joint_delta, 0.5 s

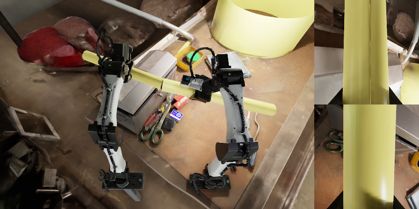R joints 4 92 116 -89 -27 -72, 316 -118 345, 34 49 -80, 94 -20 28, 54. L joints -5 102 122 -65 -10 -73, 456 211 350, 70 12 -71, 70 -34 63, 50. Camera -192 16 997, 56 3 -83, 2 -100 -3

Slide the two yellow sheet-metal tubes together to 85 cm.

R610455498512676681459 L499502504498498498490
